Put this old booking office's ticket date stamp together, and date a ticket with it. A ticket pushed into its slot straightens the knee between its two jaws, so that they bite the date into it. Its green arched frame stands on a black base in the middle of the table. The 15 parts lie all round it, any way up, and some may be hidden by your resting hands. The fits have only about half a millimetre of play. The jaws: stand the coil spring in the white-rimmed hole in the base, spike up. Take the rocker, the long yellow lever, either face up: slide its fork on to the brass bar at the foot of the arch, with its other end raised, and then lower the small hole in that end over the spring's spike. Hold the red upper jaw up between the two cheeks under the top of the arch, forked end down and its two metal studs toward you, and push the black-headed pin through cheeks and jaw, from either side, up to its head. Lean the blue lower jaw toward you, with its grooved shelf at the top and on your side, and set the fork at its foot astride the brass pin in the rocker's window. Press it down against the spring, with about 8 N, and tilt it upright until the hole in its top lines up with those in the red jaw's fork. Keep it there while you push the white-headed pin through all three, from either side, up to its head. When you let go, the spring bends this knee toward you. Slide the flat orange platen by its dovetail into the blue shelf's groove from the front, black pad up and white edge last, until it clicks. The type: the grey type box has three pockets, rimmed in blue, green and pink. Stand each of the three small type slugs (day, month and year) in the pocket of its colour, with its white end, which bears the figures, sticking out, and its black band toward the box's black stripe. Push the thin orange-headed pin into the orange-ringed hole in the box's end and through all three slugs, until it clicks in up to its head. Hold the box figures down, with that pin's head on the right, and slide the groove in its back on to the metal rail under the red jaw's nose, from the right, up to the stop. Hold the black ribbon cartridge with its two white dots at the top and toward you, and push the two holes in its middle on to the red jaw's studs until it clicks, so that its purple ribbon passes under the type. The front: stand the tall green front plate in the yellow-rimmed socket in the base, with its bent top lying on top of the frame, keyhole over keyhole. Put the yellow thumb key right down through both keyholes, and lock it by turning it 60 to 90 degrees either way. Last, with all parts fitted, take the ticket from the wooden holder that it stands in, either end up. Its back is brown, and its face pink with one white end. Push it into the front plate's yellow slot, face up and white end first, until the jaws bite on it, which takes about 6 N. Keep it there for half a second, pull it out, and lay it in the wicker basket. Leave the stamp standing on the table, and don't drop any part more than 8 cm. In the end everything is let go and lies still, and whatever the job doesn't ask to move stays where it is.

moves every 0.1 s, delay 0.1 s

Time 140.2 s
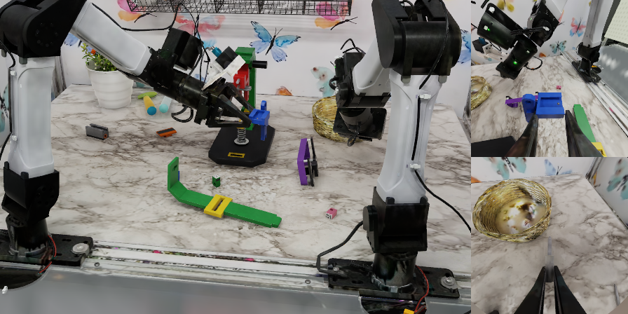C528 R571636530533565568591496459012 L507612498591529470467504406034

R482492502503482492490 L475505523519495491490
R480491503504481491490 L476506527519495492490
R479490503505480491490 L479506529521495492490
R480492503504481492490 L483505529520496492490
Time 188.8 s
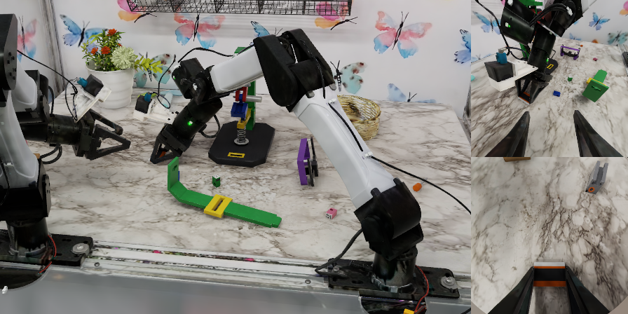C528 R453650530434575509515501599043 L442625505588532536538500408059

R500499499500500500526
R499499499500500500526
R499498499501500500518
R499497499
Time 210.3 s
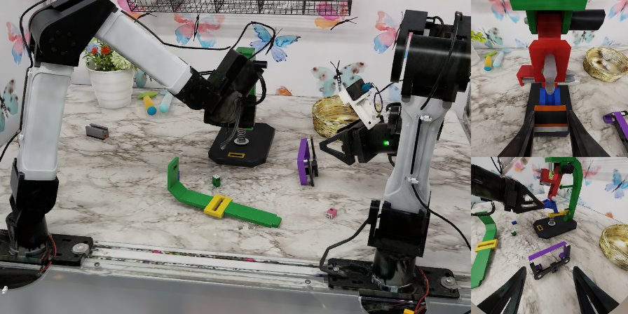C528 R546626503426533559563502578068 L500622528516544588598501481043

L500499504
L501499504
L501499504
L501499504
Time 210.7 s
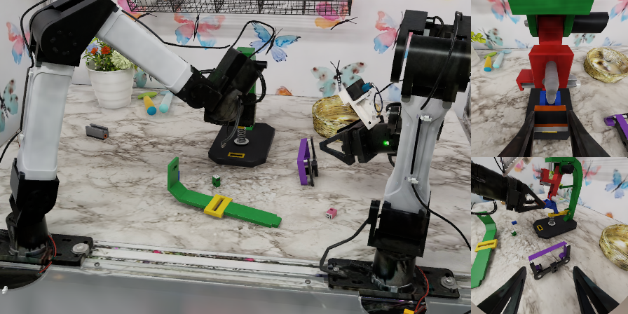C528 R546626503426533559563502578068 L500622530516544588598501481043

L501499503
L501499504
L501499503
L501499503
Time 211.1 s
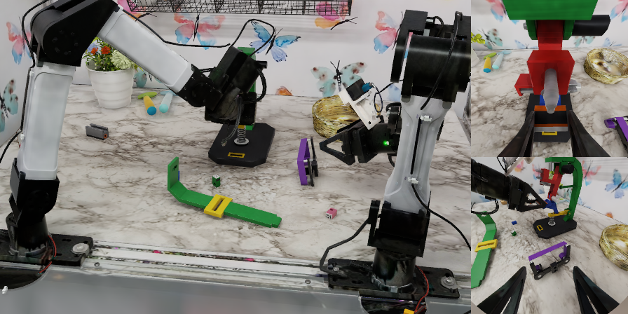C528 R546626503426533559563502578068 L500621531516544588598501481043

L501499503
L501499503
L501499503
L501499502
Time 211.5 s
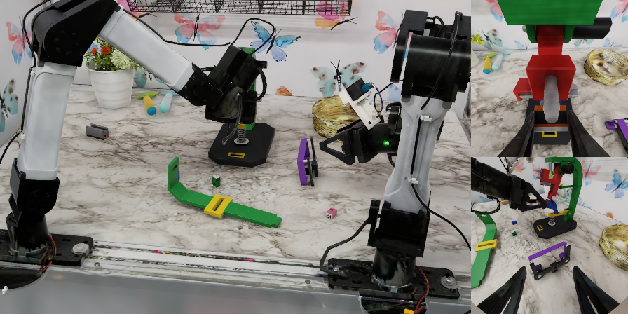C528 R546626503426533559563502578068 L500621532516544588598501481043

L501499502
L501499503
L500499503
L500499503
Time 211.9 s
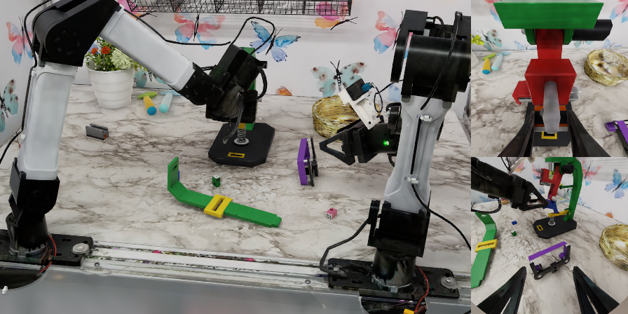C528 R546626503426533559563502578068 L501621533517544588598500481043

L500499502
L501499503
L501499503
L501499503
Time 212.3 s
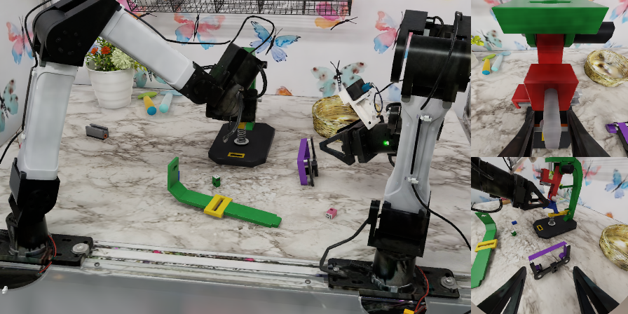C528 R546626503426533559563502578068 L501621533516545588598500481043

L501499503
L501499502
hold
hold
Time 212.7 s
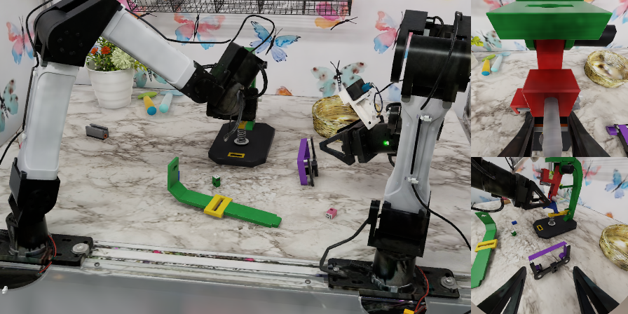C528 R546626503426533559563502578068 L501621534516544588598501481043

hold
hold
L500499501500500499526
L500499501500500499526
L500500500500500499517
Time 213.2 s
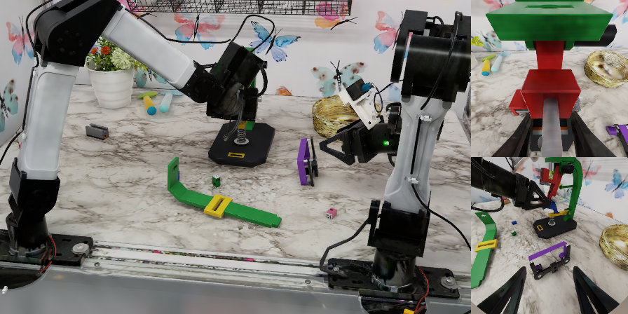C528 R546626503426533559563502578068 L501620534516545588598500481059

hold
L502498494
L501497490
L499494483
L496490476
L493487467
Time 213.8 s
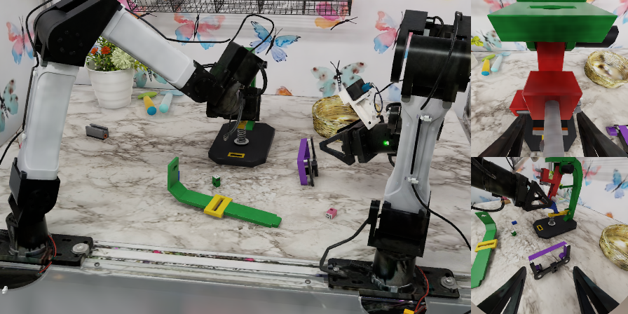C528 R546626503426533559563502578068 L501620534517545588598500481067

L488485462
L475488470499490499500
L463494479497482499500
L449501491495476499500
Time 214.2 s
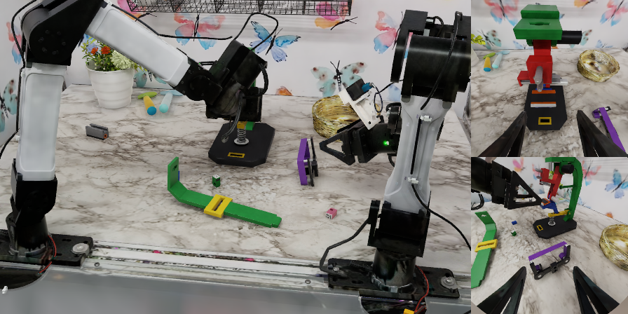C528 R546626503426533559563502578068 L501617524517545587598498482067

L443502498494473499500
L455496500497479498500
L454493504498479498493
L450495506498478498494
